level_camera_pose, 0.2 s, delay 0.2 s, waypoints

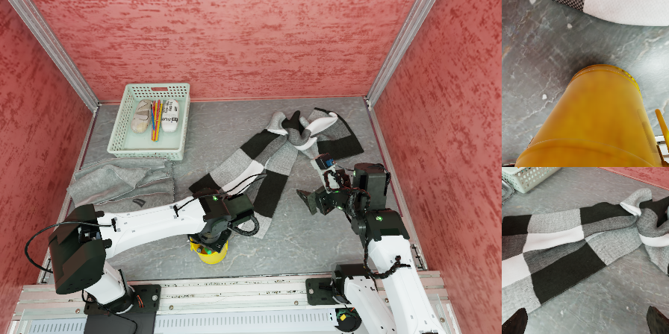R 172 677 343, -49 58 66, 80 0 59, 93. L -122 783 218, -19 98 5, 87 20 -45, 26. Camera 868, 0 86 51, 100 0 0
R543669336451558566580500559093 L470696305481598505587520455026

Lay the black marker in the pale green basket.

R543669336451558565580501560093 L468701304481598502588518455025
